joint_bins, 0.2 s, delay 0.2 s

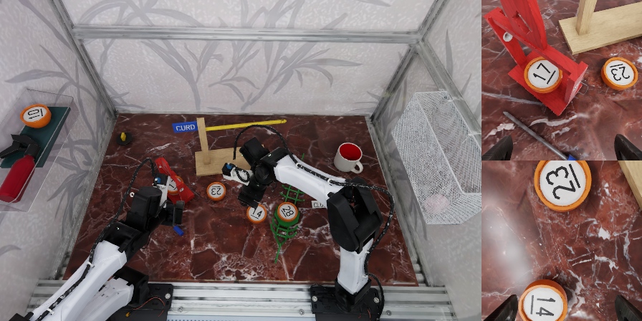R joints 39 110 85 -49 -10 -29, 310 -16 93, 10 30 -95, 94 -35 -1, 87. L joints -21 44 27 -26 -9 -9, 250 234 132, 73 -12 -67, -16 -99 1, 87. Camera -146 6 945, 57 0 -82, 2 -100 1

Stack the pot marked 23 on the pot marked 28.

135 145 151 123 131 137 235 129 126 127 128 129 128 236
